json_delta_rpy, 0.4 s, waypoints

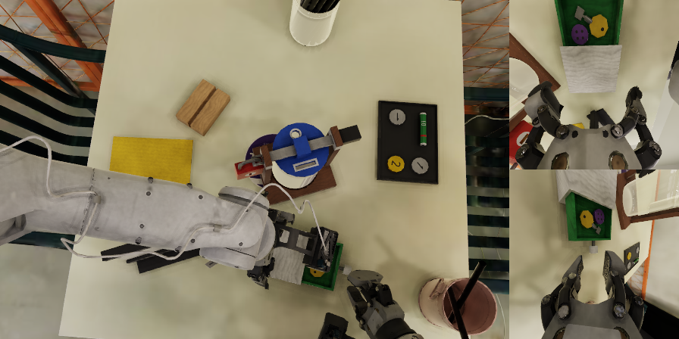R 215 -210 51, 66 39 -64, 73 -14 67, 37. L 263 -51 67, -5 -26 -97, -98 19 0, 120. Camera 215 -20 915, 23 2 -97, 7 -100 0

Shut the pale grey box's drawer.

{"right": {"position": {"x": 15.0, "y": 9.5, "z": -15.1}, "rotation": {"roll": -0.4, "pitch": 0.0, "yaw": -0.3}}, "left": {"position": {"x": -0.8, "y": -7.2, "z": -26.4}, "grip": 1.00}}
